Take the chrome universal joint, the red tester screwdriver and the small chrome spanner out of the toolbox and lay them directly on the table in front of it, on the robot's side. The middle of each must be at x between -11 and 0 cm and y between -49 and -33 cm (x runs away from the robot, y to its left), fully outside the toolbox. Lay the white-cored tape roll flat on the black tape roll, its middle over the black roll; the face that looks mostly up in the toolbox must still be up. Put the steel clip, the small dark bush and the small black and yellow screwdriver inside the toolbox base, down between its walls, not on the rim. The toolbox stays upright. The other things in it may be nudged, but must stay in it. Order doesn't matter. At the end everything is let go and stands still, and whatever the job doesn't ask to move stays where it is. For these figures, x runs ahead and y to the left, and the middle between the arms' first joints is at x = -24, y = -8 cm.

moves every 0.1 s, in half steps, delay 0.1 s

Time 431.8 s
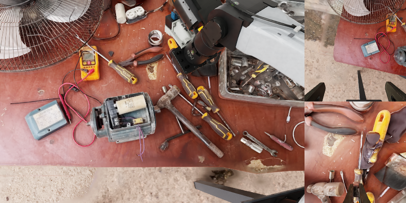C572 R533622319489598518584500554009 L423567255490589545598501520092

R575422520516516507500
R583450508511514504500
R580466505509510502500
R580470505509508502500
R554468506509504504500
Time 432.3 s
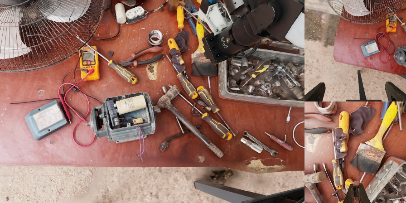C572 R551616322490597522590499543009 L423567255490589545598501520092

R552464504511504506500
R558466505511504506500
R574468504509506504500
R552466504509504504500
R547476503509502506500
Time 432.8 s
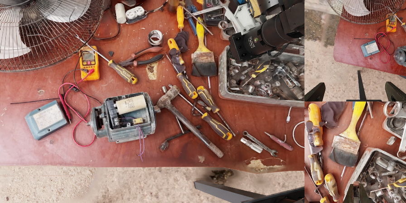C572 R567615324493597524593498536009 L423567255490589545598501520092

R549484503509502506500
R566490504509506506500
R560508505509508506500
R545526503509506506500
R524528497507504505500
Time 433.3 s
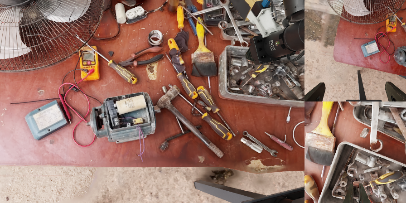C572 R581621325494596528596498530009 L423567255490589545598501520092

R516534497505504505500
R511534502507504505500
R510534500505504505500
R504534497501502504500
R498530498496500503500
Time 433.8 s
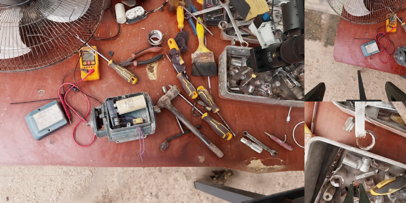C572 R586630325495595530597497526009 L423567255490589545598501520092

R494530499494498503500
R494526499494498503500
R494522501
R492518502497498505500
R490520500
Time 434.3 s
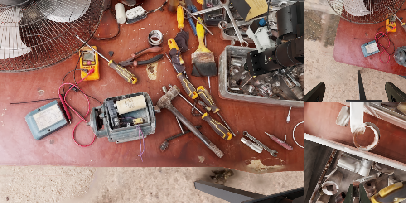C572 R586635325495596527597498526009 L423567255490589545598501520092

R490522500496498503500
R490520500496498503500
R490516500
R490510502
R490504502
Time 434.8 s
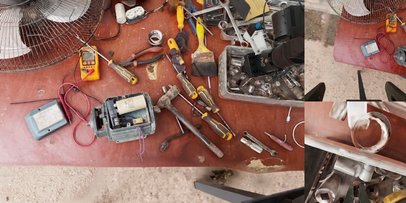C572 R586638324495597524597498526009 L423567255490589545598501520092

R491502504
R490502502
R490502502
R490502502
R492502500
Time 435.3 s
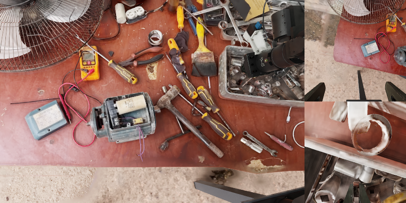C572 R586638325495597525597498526009 L423567255490589545598501520092

R492502500
R494500501500500502514
R496500501500500500510
R498500500500500500505
hold
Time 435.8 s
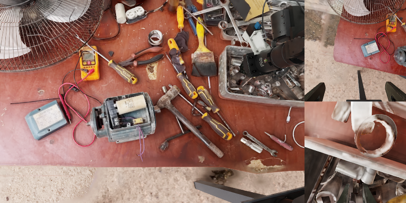C572 R585638325494597525597499526019 L423567255490589545598501520092

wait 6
R500480500504500501500
R500460500508500500500
R500438502513500502500
R500418502517500503500
R499394504517500503500
R498384502515500501500
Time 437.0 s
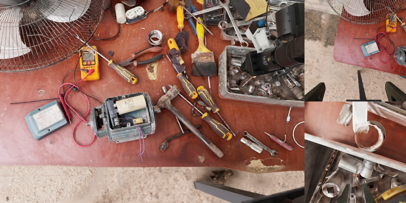C572 R586632324494596527597499526019 L423567255490589545598501520092

R500370502513500502540
R503352504517500503540
R509344484519500502521
R513346463519500502500
R517370460517500503500
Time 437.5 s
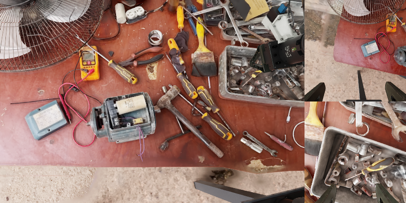C572 R586612317494597525597499526060 L423567255490589545598501520092

R516390468517500503500
R514424487515500501500
R509448496513498502500
R507460503511498502500
R507462503511500502500
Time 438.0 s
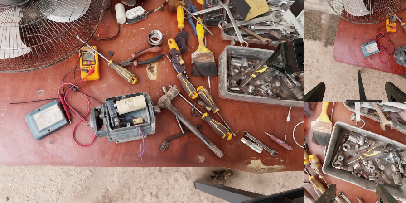C572 R588603313493596528597499526060 L423567255490589545598501520092

R507462503511500502500
R505462503511500502500
R505466503510500500500
R502476502506500501500
R502490500
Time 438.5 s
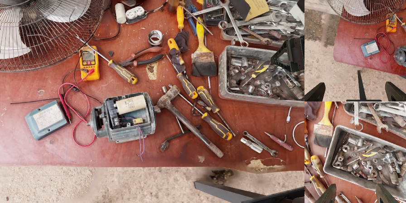C572 R589598314492594533597499526060 L423567255490589545598501520092

hold
hold
hold
hold
hold
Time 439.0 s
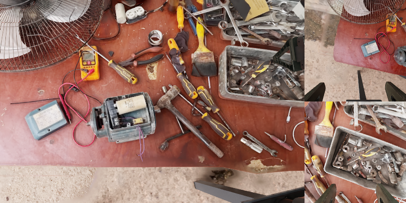C572 R589598313492594532597499526060 L423567255490589545598501520092

hold
hold
hold
hold
hold
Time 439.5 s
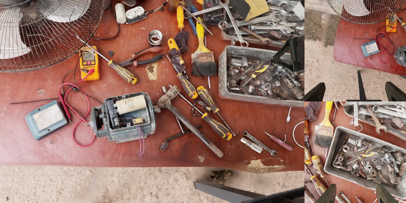C572 R589598313492594533597499526060 L423567255490589545598501520092

hold
hold
hold
hold
hold
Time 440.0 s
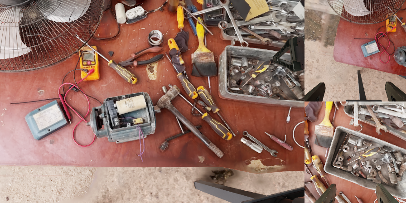C572 R589598313492594533597499526060 L423567255490589545598501520092

done
